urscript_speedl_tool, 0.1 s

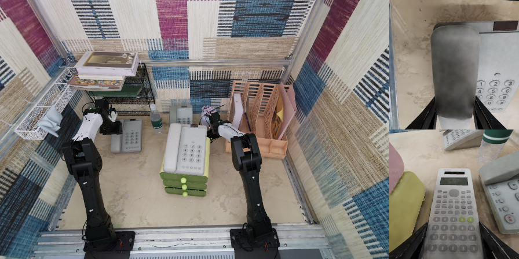R -16 846 607, -82 57 0, 4 7 100, 78. L -452 806 649, -2 95 32, 100 0 7, 52. Camera 896, 0 77 64, 100 1 0

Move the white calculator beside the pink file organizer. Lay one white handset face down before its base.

speedl(in_tool([0.043, -0.009, -0.140, -0.14, -0.04, 0.06]), a=5) # right
rq_move(156) # right
speedl(in_tool([-0.089, 0.033, -0.038, -0.16, -0.03, 0.41]), a=5) # left
rq_move(227) # left
